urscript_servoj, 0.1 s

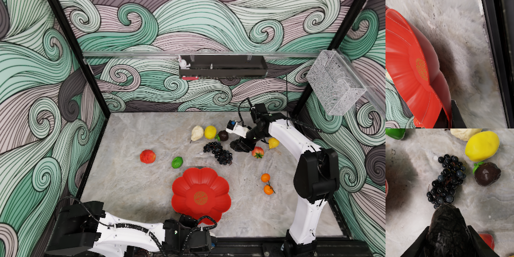R joints 12 113 95 -56 -21 -47, 416 -153 128, 18 40 -90, 89 -46 -3, 51. L joints -87 77 34 -30 -34 30, 104 67 55, 58 -21 -79, -72 32 -62, 5. Camera -119 59 883, 64 0 -76, 0 -100 0
servoj([0.2149, 1.9762, 1.6565, -0.9775, -0.3666, -0.8214]) # right
rq_move(116) # right
servoj([-1.5200, 1.3468, 0.5907, -0.5303, -0.6002, 0.5225]) # left
rq_move(240) # left

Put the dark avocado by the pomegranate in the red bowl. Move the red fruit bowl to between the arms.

servoj([0.2164, 1.9313, 1.6523, -0.9819, -0.3654, -0.8199]) # right
rq_move(225) # right
servoj([-1.5076, 1.3846, 0.5738, -0.3949, -0.5903, 0.5883]) # left
rq_move(255) # left
